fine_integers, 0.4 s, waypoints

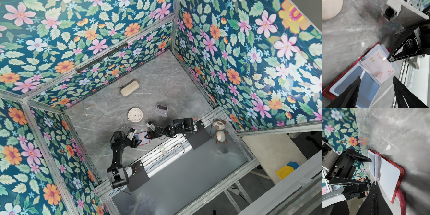R 158 64 39, 27 87 -41, -12 -39 -91, 2. L 180 135 45, -15 -66 -74, -76 -41 51, 70. Camera 51 -19 1388, 18 -12 -98, -54 -84 0
15838,6417,3871,-19773,3012,-1935,196,17984,13500,4545,21573,-10779,2277,6963

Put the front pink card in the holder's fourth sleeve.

15842,6427,3879,-19752,3010,-1946,0,17893,13044,4183,24827,-3715,-1207,5558
